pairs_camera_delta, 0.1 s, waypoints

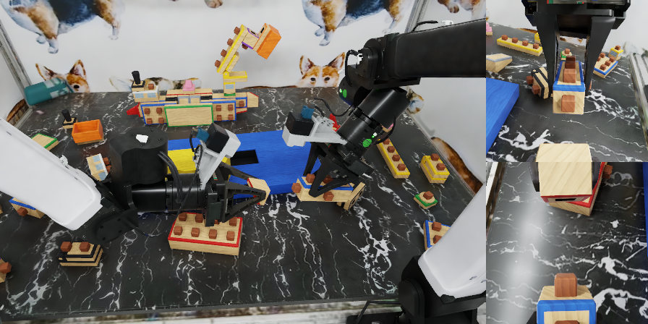R 120 38 540, -57 75 33, -22 -53 82, 32. L 20 44 517, 96 -1 28, 24 51 -83, 31. Camera 505, 0 -74 -67

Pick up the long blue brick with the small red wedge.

R: position x=-10 y=+6 z=+2 rotation rx=-0.6 ry=-4.2 rz=+4.0 grip=-32 | L: position x=+5 y=+0 z=+0 rotation rx=+0.7 ry=+0.2 rz=+0.2 grip=-31
